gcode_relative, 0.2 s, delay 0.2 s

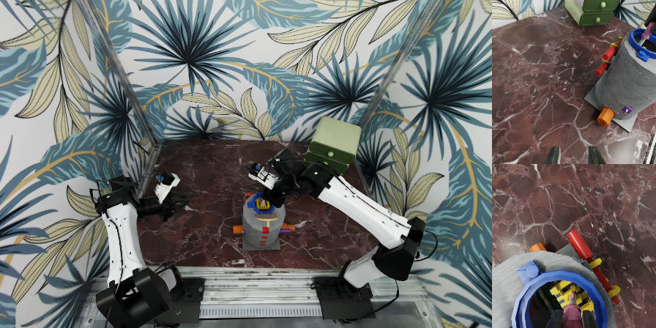R 257 -16 253, 25 44 -86, 85 -53 -2, 13. L 239 265 253, 45 -74 -50, -78 -60 19, 20. Camera -99 68 890, 61 -2 -79, -1 -100 2

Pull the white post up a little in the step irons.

T1 G91 G1 X0.1 Y0.0 Z0.0 A0.2 B-0.1 C6.3 S10.5
T2 G91 G1 X0.0 Y0.0 Z0.0 A0.0 B0.0 C0.0 S20.9
